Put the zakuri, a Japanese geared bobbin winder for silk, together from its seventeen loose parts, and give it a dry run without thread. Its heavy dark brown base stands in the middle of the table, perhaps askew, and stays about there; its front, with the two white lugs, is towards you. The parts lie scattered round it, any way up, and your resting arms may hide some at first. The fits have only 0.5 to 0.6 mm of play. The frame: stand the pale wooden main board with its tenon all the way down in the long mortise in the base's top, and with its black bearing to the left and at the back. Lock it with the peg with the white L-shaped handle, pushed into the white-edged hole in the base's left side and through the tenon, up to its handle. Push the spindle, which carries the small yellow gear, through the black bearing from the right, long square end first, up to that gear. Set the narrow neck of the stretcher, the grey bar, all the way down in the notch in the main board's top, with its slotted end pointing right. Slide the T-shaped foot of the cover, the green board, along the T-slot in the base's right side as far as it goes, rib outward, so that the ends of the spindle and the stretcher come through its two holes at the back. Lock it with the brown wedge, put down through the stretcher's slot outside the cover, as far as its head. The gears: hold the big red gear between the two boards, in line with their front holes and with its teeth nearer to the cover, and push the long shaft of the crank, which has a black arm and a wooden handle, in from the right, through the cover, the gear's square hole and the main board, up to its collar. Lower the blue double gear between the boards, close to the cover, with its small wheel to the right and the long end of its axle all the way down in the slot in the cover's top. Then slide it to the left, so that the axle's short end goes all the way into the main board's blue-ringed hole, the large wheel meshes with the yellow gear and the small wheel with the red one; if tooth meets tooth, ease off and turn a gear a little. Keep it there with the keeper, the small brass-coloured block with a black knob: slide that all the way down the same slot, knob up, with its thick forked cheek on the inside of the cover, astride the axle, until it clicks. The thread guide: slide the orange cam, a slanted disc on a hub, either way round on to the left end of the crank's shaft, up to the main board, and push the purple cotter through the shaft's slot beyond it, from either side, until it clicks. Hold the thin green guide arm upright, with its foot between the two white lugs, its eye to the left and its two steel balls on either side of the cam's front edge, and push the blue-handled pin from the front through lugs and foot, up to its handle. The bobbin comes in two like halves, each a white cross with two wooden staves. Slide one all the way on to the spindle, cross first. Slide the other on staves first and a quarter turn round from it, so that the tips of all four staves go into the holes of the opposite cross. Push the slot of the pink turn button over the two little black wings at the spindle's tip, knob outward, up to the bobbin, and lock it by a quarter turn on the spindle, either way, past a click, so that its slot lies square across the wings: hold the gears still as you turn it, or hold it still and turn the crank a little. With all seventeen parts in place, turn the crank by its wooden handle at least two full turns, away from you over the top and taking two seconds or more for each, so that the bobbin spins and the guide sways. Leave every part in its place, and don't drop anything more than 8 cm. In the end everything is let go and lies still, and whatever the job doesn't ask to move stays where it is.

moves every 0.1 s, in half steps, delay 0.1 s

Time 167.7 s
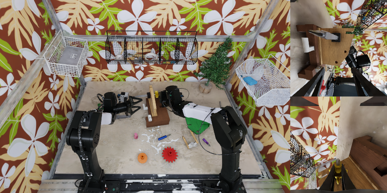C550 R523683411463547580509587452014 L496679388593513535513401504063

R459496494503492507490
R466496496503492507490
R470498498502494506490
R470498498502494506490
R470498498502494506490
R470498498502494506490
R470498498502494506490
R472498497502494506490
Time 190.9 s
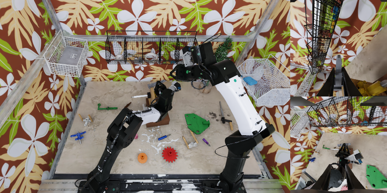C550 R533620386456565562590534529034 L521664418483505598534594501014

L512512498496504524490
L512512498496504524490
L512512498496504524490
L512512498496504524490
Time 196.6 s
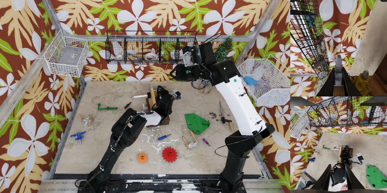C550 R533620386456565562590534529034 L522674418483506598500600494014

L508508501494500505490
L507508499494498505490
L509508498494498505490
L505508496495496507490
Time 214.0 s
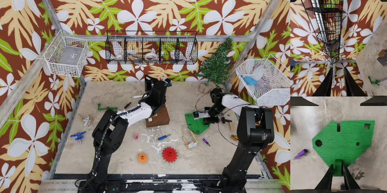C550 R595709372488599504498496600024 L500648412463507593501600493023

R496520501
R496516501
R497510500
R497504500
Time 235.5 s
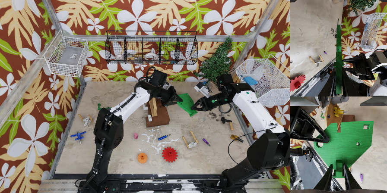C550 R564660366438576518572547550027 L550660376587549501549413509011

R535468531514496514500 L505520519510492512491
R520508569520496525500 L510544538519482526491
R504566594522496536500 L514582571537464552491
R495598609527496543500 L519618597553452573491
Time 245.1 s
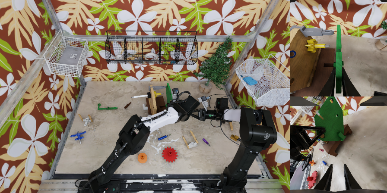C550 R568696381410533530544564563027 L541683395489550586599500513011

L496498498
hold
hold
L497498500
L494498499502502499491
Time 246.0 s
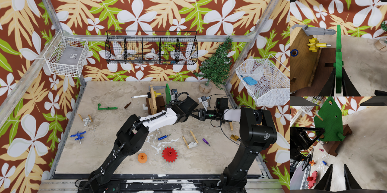C550 R568696381410533530544564563027 L539683394490550586599497513011

L476502499498500510491
L477504500498500510491
L477504500499500508491
L474502500498500507491
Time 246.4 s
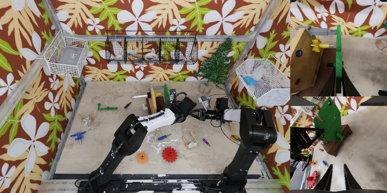C550 R568696381410533530544564563027 L537683394490549586599499512011

L476502499498500507491
L477502500499500506491
L477502500
L480504501
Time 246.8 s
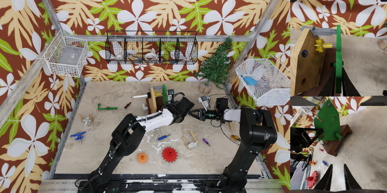C550 R568696381410533530544564563027 L534683394489549586599500512011

L477504500498500507491
L477504500498498507491
L474504500498498507491
L470504498498498510491
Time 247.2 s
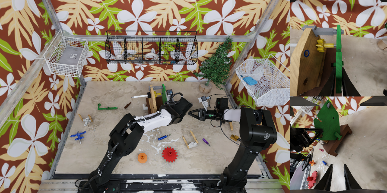C550 R568696381410533530544564563027 L533683393491549586599498512011

L466504496498498510491
L463504496497496513491
L459506497497494515491
L455506498497492518491
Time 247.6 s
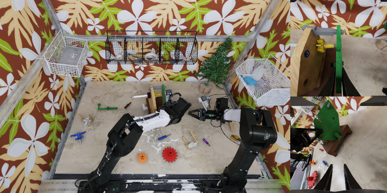C550 R568696381410533530544564563027 L533683393493549587599497510011

L449508497496490521491
L449508497496490521491
L500500500500500500491
hold
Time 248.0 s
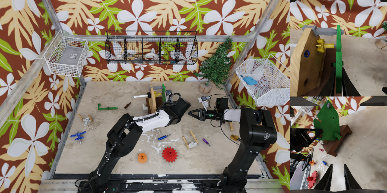C550 R568696381410533530544564563027 L533683393494549587600496509011

hold
L496502501
L494506499498498504491
L492510499495498507491
L490510498493498508491
L490510498490498510491
L487504500490496510491
L486498501493494511491
L485496504498492510491
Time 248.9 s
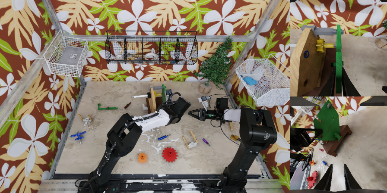C550 R568696381410533530544564563027 L533683393494551586600497508011

L483492508502490509491
L483494508505490509491
L482496509508490509491
L482502507506492511491
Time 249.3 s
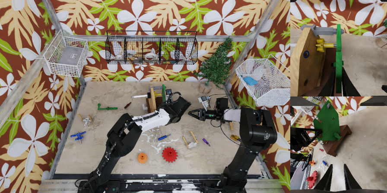C550 R568696381410533530544564563027 L533683393494552585600497508011

L481508502506492511491
L482512499506492511491
L481516495504494512491
L479514494504494512491
L479512494503494513491
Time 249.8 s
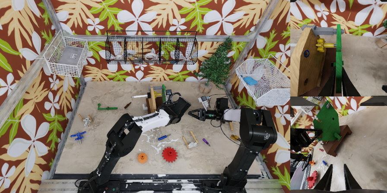C550 R568696381410533530544564563027 L533683393494551586600497508011

L479506496503494513491
L476500499503492510491
L474498503502490512491
L474496506502490512491
L475500504500492510491
L476504502499492511491
L476504502499492511491
L476504502499492511491
L476504502499492511491
L476504502499492511491
L500500500500500500491
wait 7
L497504500497500503491
L493510501494498505491
L492508499492498506491
L489508499489498509491
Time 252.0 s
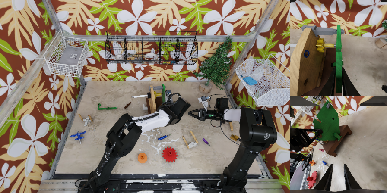C550 R568696381410533530544564563027 L532683393495550586600496508011

L487504500490496510491
L487496503495496509491
L484494505499494508491
L483490508503492507491
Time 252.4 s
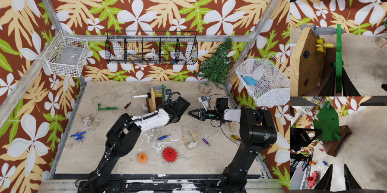C550 R568696381410533530544564563027 L532683392495553585600497507011

L482494509505492509491
L481496508506492508491
L481502505508492509491
L480508501508492509491
L479512496506494511491
L478516495504494512491
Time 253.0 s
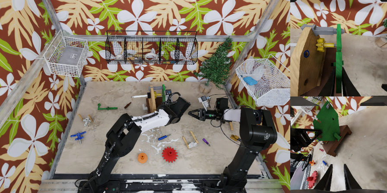C550 R568696381410533530544564563027 L532683392495552585600497508011

L478514492504494512491
L480512491503494513491
L478506495503494513491
L475500497503492513491
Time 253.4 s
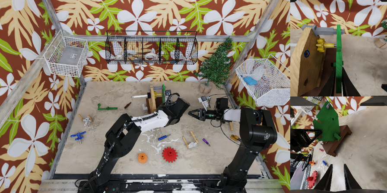C550 R568696381410533530544564563027 L532683392496550586600496507011

L474496503503490510491
L474492506503490510491
L473494509500490510491
L475496510498490510491
L475500510496492511491
L476506509493492511491
L477508506493492511491
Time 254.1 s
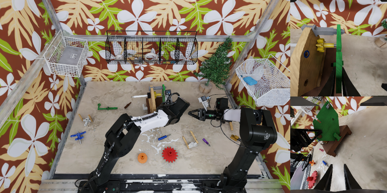C550 R568696381410533530544564563027 L532683392496551586600496507011

L480510503494492512491
L480506503499492511491
L480502503505490509491
L480500503505490509491
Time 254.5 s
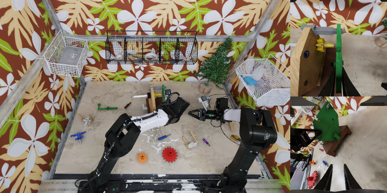C550 R568696381410533530544564563027 L532683392496553585600497506011

L477504503503490510491
L477504503503490510491
L477502503503490510491
L500500500500500500491
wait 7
L494502499499498506491
L487504500499494511491
L484504500500492516491
L480506501498492520491
L478504502499492518491
L476504502501492517491
L473504501501492517491
L470504501501492517491
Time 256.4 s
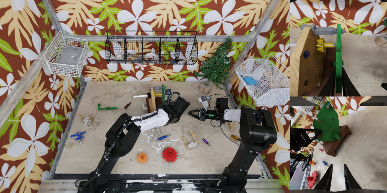C550 R568696381410533530544564563027 L532683392496553585600497507011

L467504501501492517491
L464506500501490517491
L462506500501490517491
L457506501501490517491
L453506499501490517491
L449506500499490518491
L443506500499490521491
L438508499497488525491
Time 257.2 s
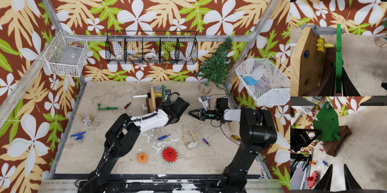C550 R568696381410533530544564563027 L532683392496552585600496506011

L433508500497486528491
L500500500500500500491
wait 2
L494502499
L493506501495498504491
L491510502492498506491
L490510500488498507491
L488508502485496510491
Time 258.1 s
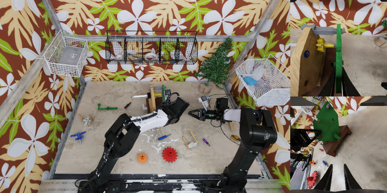C550 R568696381410533530544564563027 L532683392497553585600497506011

L487502503488494510491
L484496505492494509491
L481494508499492508491
L480490511503492507491
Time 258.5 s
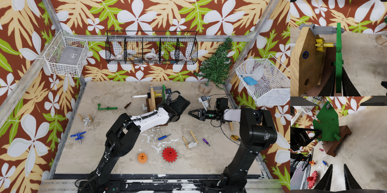C550 R568696381410533530544564563027 L532683392496556583600498506011

L480492511506492508491
L479496509509492508491
L477504503510492510491
L476510499513492510491
L478514495512496511491
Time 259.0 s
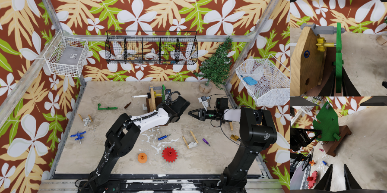C550 R568696381410533530544564563027 L532683392495555584600498507011

L480518491510496512491
L480516488506496513491
L480512485504496515491
L477508490501494514491
